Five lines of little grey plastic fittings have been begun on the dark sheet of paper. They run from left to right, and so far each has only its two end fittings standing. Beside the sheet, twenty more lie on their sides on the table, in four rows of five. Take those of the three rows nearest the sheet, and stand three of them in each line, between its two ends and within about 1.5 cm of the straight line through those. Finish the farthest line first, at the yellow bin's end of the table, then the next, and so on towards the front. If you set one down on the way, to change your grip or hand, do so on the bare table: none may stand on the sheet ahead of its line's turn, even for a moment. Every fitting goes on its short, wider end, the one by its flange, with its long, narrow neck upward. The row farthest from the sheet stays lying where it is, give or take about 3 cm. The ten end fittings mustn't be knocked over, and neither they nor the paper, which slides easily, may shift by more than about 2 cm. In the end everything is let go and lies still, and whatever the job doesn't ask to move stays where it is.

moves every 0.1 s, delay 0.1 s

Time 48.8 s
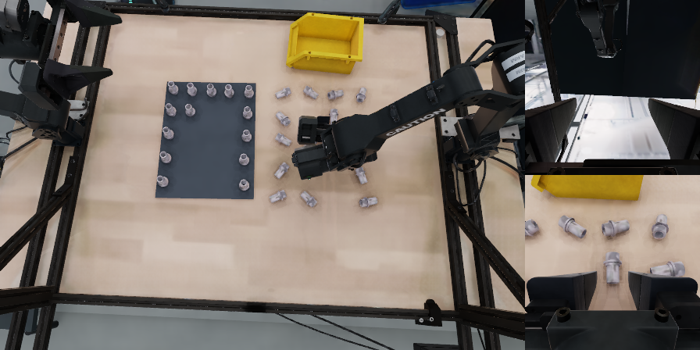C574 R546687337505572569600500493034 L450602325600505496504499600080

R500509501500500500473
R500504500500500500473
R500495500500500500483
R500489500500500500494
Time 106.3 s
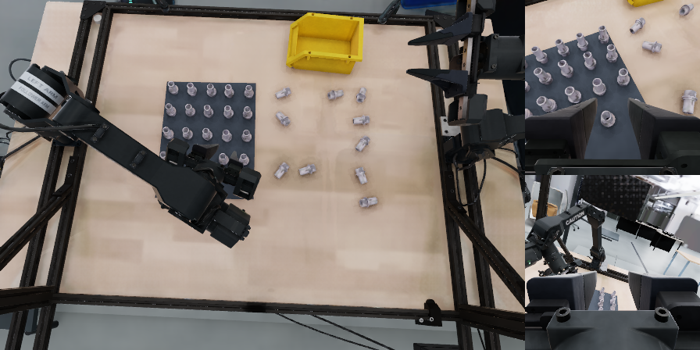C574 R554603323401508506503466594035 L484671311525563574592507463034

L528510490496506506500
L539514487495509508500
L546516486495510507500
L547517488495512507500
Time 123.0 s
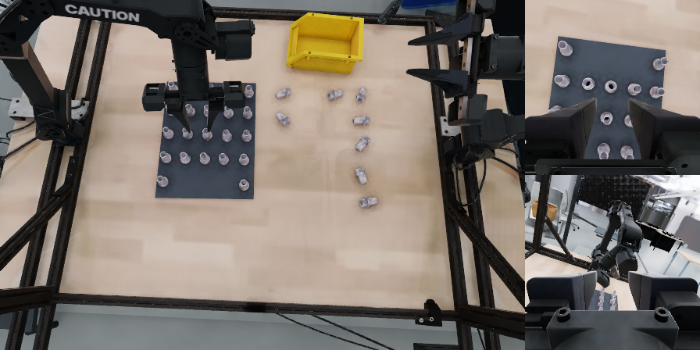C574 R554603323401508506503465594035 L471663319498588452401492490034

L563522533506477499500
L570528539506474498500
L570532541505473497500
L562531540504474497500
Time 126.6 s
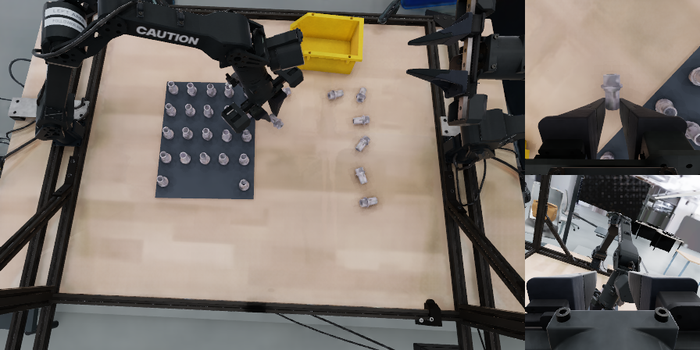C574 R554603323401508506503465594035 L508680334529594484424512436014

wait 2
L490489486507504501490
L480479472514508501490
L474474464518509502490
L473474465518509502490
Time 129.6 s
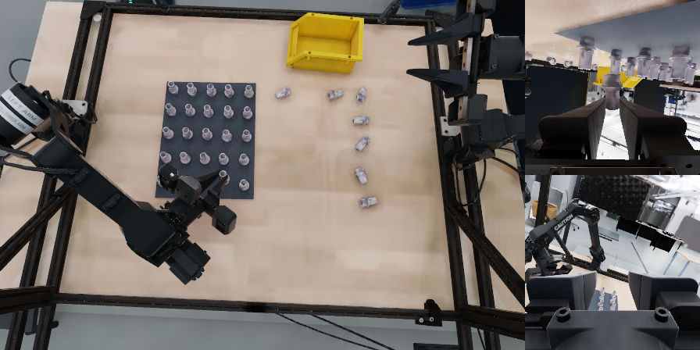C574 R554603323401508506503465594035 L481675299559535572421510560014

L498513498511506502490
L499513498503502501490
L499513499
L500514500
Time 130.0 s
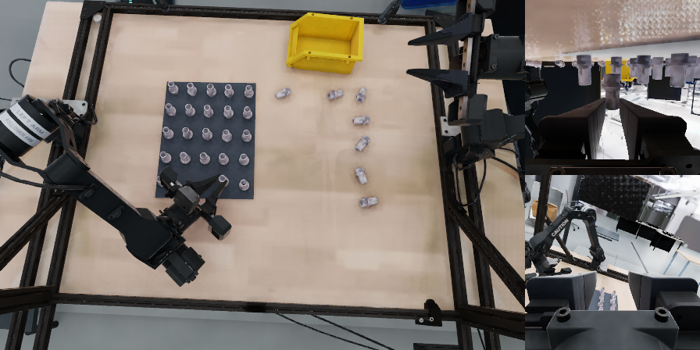C574 R554603323401508506503465594035 L481680298565525572426499567014

L500512501
L500511500
L500507501501500500521
L500504500501500500521
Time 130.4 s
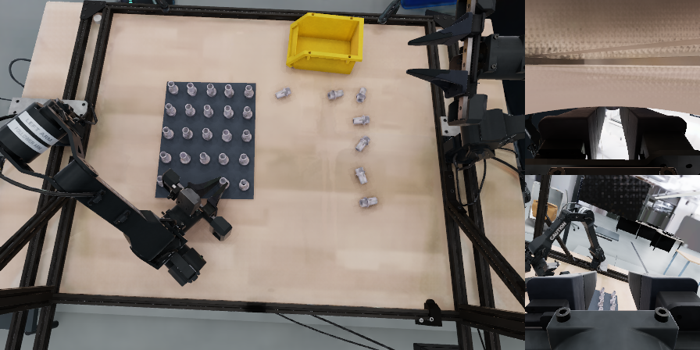C574 R554603323401508506503465594035 L481684298565525572426500567014

L499496501500500500517
L499489501
L501468506498504502500
L503451512497507504500
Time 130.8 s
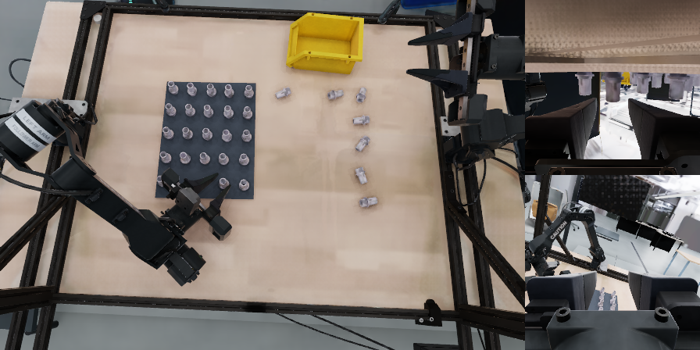C574 R554603323401508506503465594035 L480681298566525571426500568034

L505443514496509505500
L505443514496510505500
L505443514495510505500
L504443514496509505500
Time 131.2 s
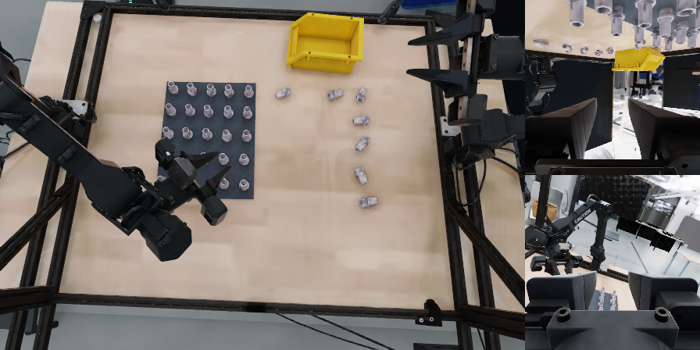C574 R554603323401508506503465594035 L483658303572534561436500577034

L502466508497505503500
L500490503
L500502500
hold
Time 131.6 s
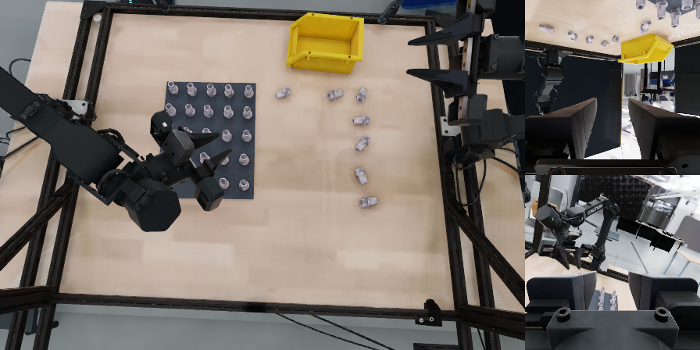C574 R554603323401508506503465594035 L484646306574538555440500580034

hold
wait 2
L502504503500500502500
L509511511501501507500
L518521522500501513500
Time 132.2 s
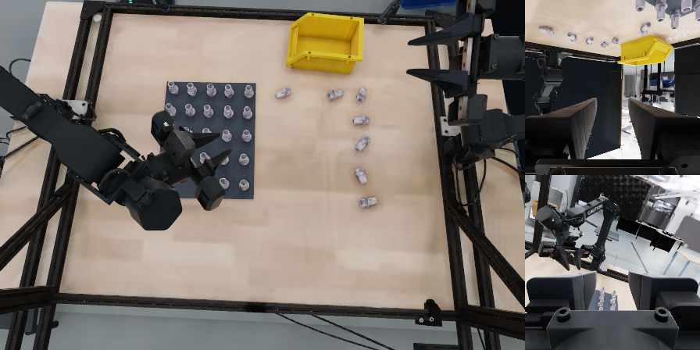C574 R554603323401508506503465594035 L485648307573540555440499580034

L524530534500502518500
L527536543498503521500
L526540551497504522500
L523540556495506520500
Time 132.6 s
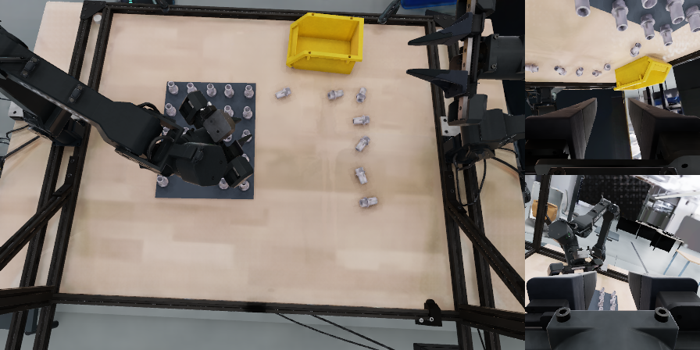C574 R554603323401508506503465594035 L495660322562558553445484582034

L519538558493507518500
L514534555493507514500
L509528548493506510500
L505521537494506507500
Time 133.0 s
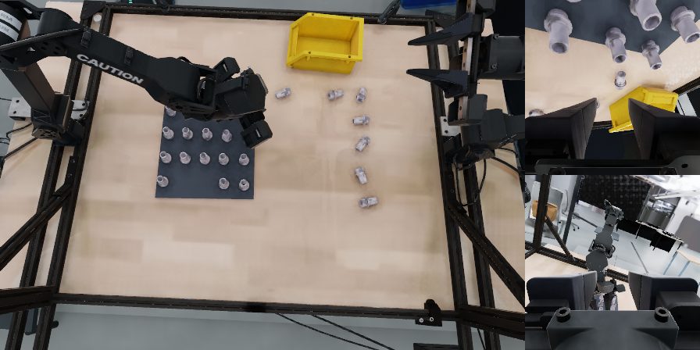C574 R554603323401508506503465594035 L501675344550576542456480588034

L503511523496504504500
L501504509
hold
hold
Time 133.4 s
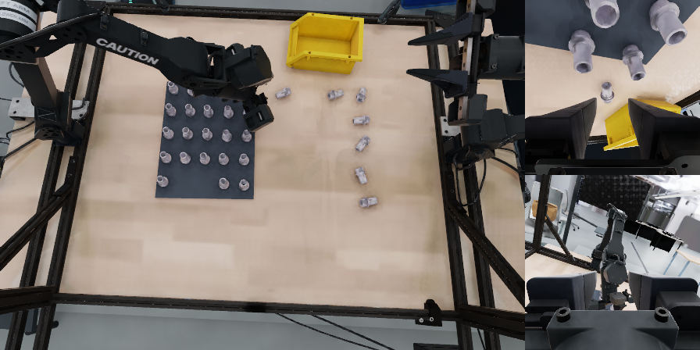C574 R554603323401508506503465594035 L502680352548580536461483591034

hold
hold
L504502502
L508505504
L511506504
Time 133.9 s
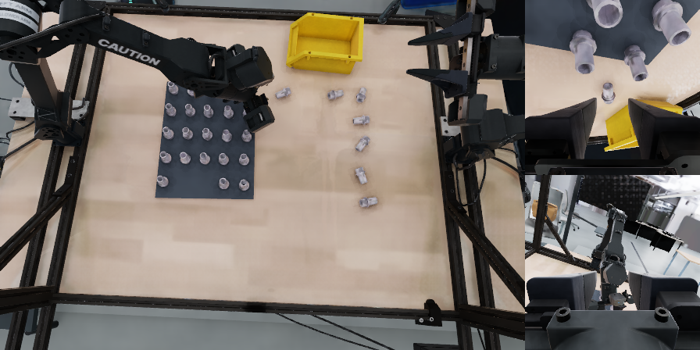C574 R554603323401508506503465594035 L503681352548580536461483590034

L511506504
L510506504
L510507504
L510507505
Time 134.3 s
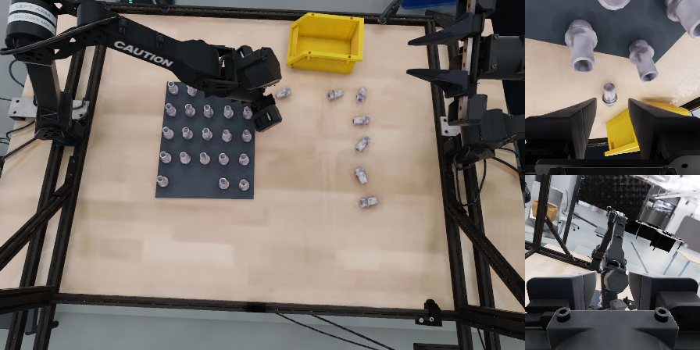C574 R554603323401508506503465594035 L507684353547580536461483590034

L510507504
L509508504
L509508503
L507509503
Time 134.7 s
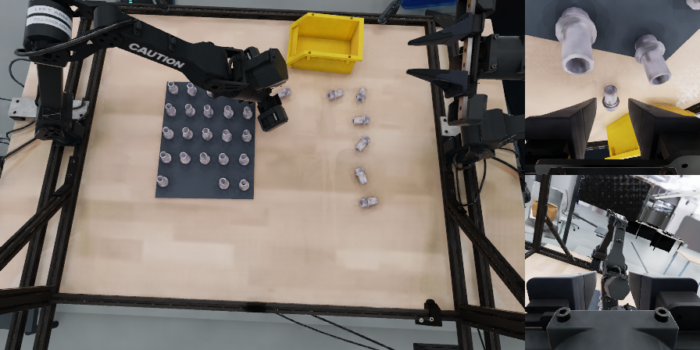C574 R554603323401508506503465594035 L510687355547580536461483590034

L506511502
L504507501501500500472
L502503500501500499472
L501494500500500499483
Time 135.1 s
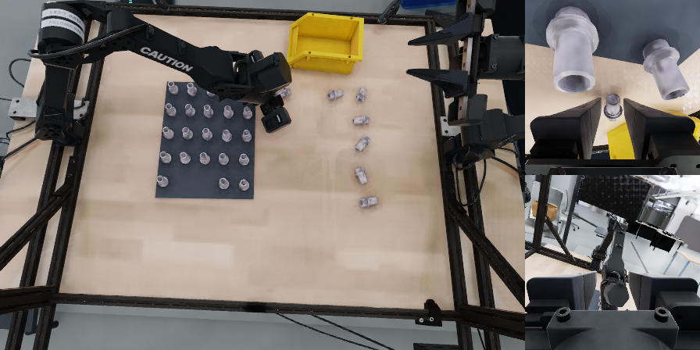C574 R554603323401508506503465594035 L513691356547580536461483590019

L499488500500500500493
L496467495505506504493
L493449490511511506493
L491439488514514507490
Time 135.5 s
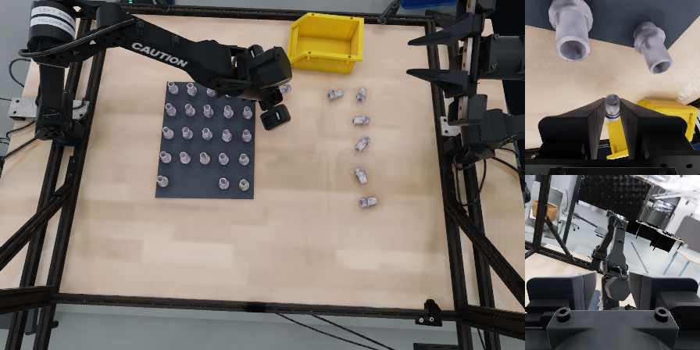C574 R554603323401508506503465594035 L512682355547580537466478591014

L490440489514514507490
L489442489514514508490
L490441488514514508490
L494465492508508505490
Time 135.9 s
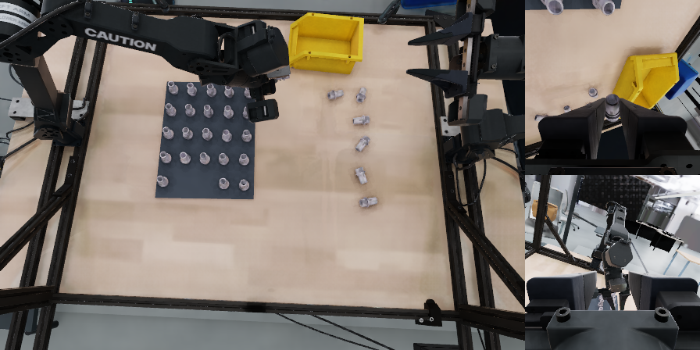C574 R554603323401508506503465594035 L509658350548577542488458590014

L498488498503502502490
hold
hold
hold
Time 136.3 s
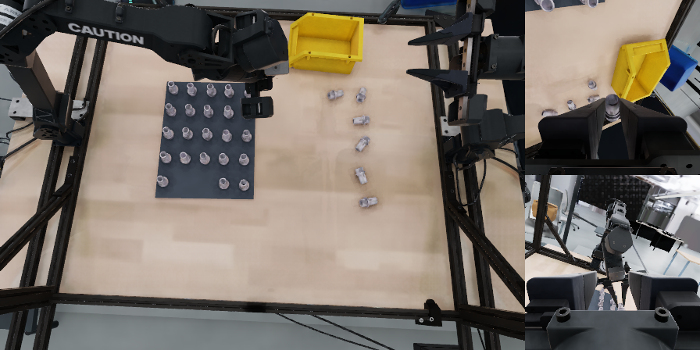C574 R554603323401508506503465594035 L508652349547576544493453588014

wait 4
L498504492501504503490
L491517470505513514490
L480532442511525527490
L466540423517536537490
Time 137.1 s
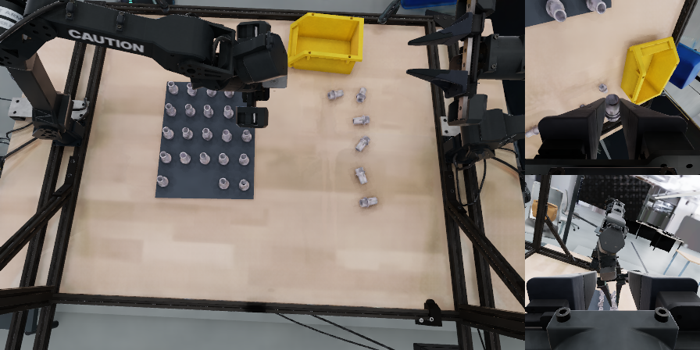C574 R554603323401508506503465594035 L505656341543580543509449586015

L452540418522544543490
L442533423526548545490
L439524435528549543490
L444514450526544538490
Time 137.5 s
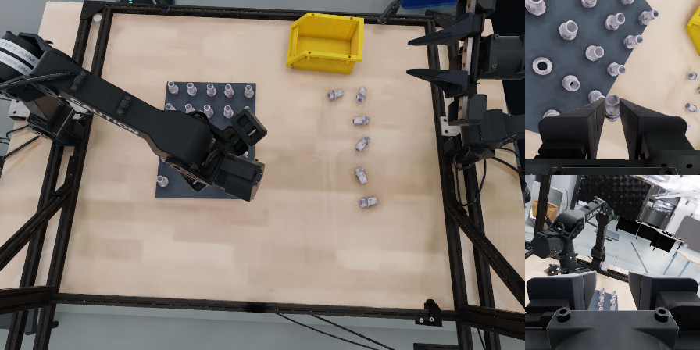C574 R554603323401508506503465594035 L485670310523584549580455539015

L456506466521535529490
L472502482514522518490
L489501494506509507490
L498501499
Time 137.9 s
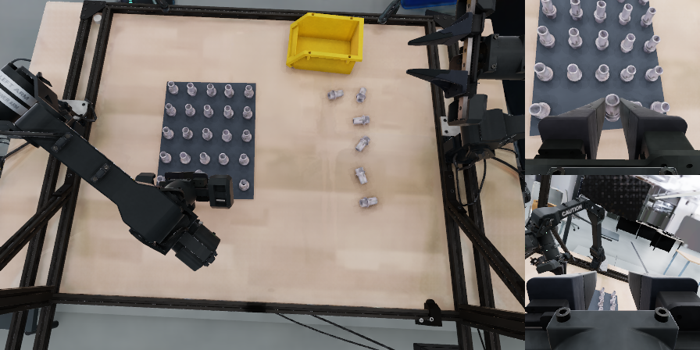C574 R554603323401508506503465594035 L469672298519577562598483492015

hold
hold
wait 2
L500505500505504502490
L500510500510507503490
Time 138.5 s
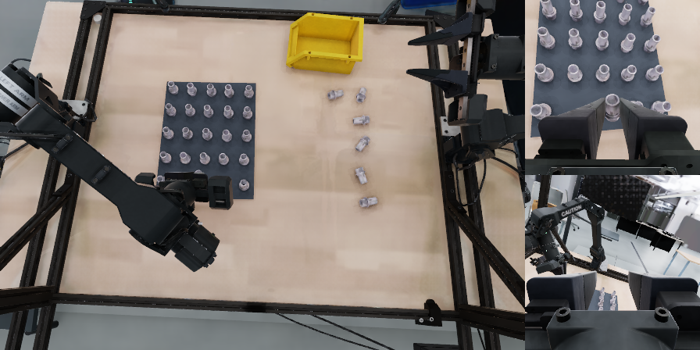C574 R554603323401508506503465594035 L469673298519576562598483490015

L500513500512510504490
L500513501512510504490
L501513500511510504490
L501513500511510503490
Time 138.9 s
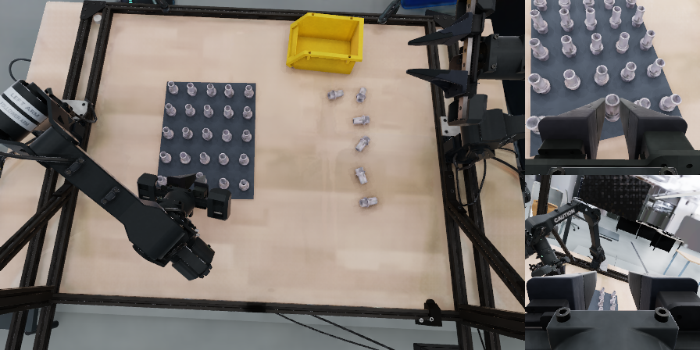C574 R554603323401508506503465594035 L469678298524566571597491476015

L500513500512510504490
L501513500512510504490
L501511500507506502490
L500510500502502501490
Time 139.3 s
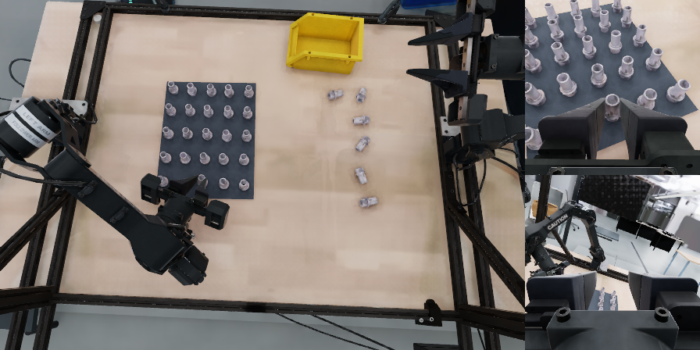C574 R554603323401508506503465594035 L469683298531556576593500462015

L500506499500500500521
L500503500500500500521
L500495500500500500516
L500488500
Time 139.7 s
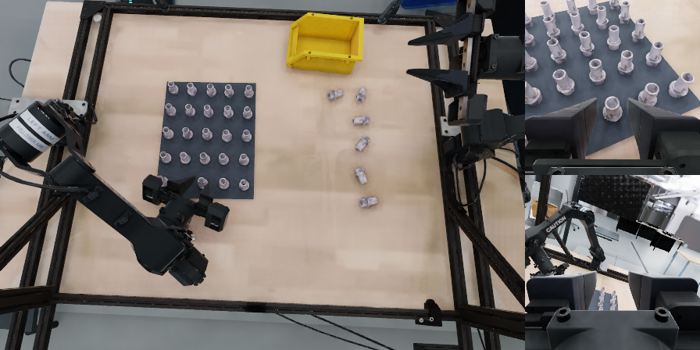C574 R554603323401508506503465594035 L469685299532556577592501461033

L500480500
L500476500
L497476503494500495500
L495477506488500489500
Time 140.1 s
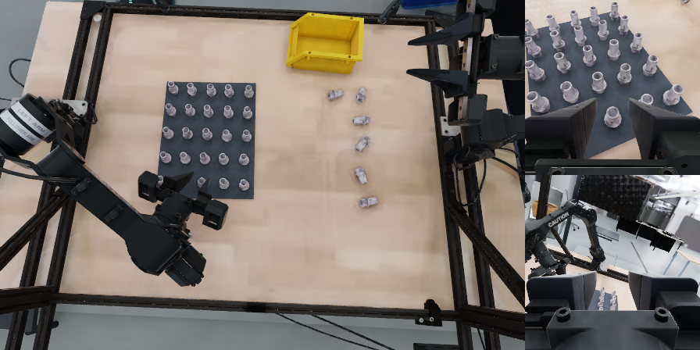C574 R554603323401508506503465594035 L469677299532556576592500461034

L495478508486500487500
L495477508486500487500
L494477509486501487500
L494477508485501487500
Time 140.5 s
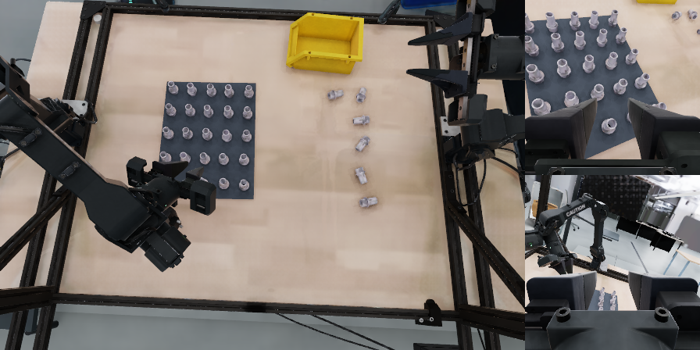C574 R554603323401508506503465594035 L468669301541563566591480463034

L494477508486501488500
L495477508485500487500
L495477508485500487500
L495476507485500487500
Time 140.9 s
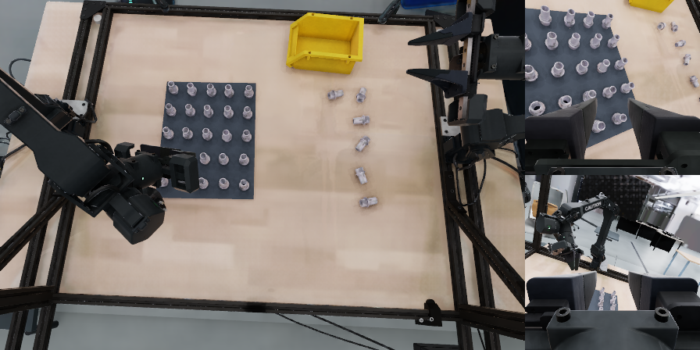C574 R554603323401508506503465594035 L465658305554567551584454470034

L494476508486500487500
L494476508486501487500
L494476508486501487500
L495476508486501488500
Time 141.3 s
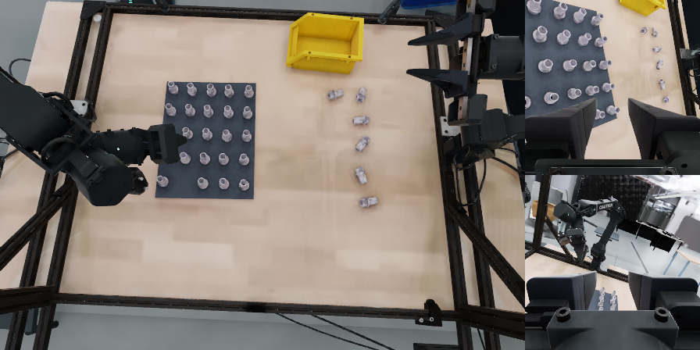C574 R554603323401508506503465594035 L463648308566565537574436481034

L494477508486501488500
L494476507486501487500
L494476508486500487500
L495476508485500487500
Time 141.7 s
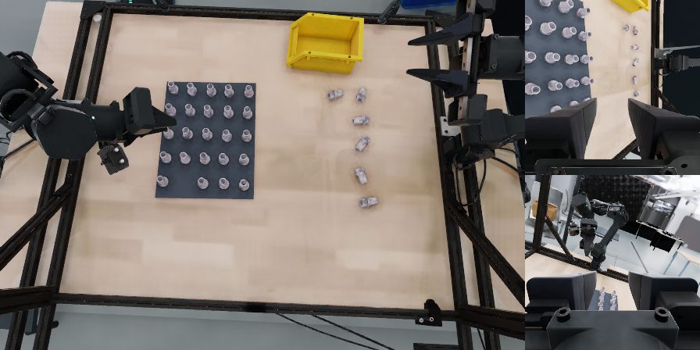C574 R554603323401508506503465594035 L461638312577559524562421495034

L495475508485501487500
L494475508486501487500
L494475508486501487500
L494476508486501487500
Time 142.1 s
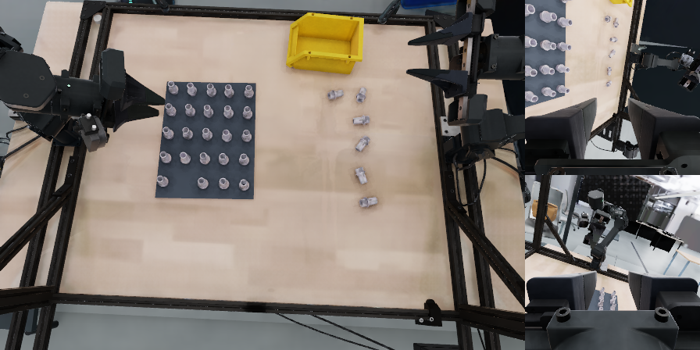C574 R554603323401508506503465594035 L459628315587548513547413513034

L494476508486501487500
L494475508486501487500
L494475508486501487500
L494474508486500487500
